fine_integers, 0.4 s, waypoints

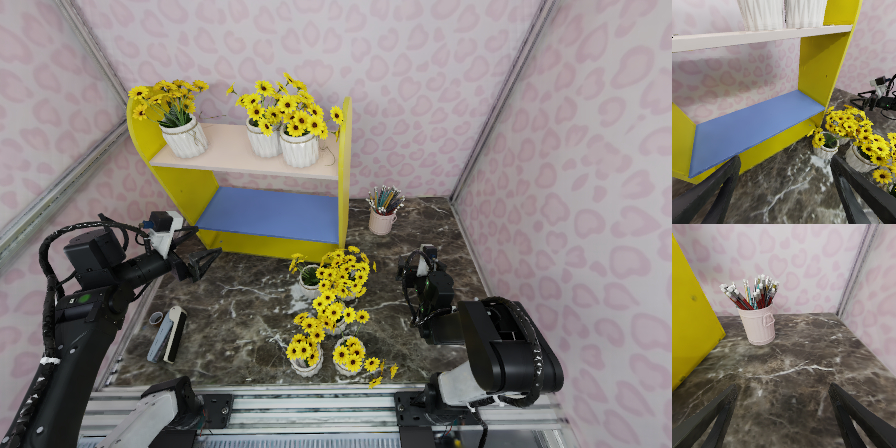R 374 -314 112, 97 -2 -25, -2 -100 -1, 94. L 307 249 316, 74 -61 -28, -64 -77 -2, 93. Camera -44 -56 799, 64 -1 -77, -1 -100 0
37426,-31405,11204,24792,-435,19218,9414,30652,24920,31591,20995,-7837,15887,9327

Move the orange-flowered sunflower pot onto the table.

37434,-31399,11231,24784,-436,19231,9420,41456,34278,44485,24567,-1079,18639,9420
